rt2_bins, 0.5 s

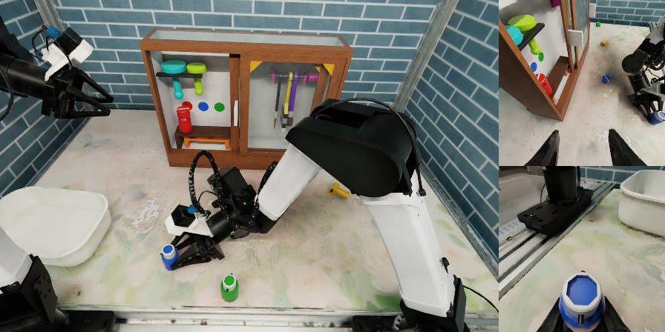R 141 130 22, -46 82 -34, 87 49 0, 34. L 343 275 256, 21 -85 -49, -97 -24 0, 50. Camera -118 -12 522, 74 -2 -68, 1 -100 3

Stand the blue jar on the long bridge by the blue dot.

0 129 125 140 128 127 129 255 125 121 126 128 128 137 119
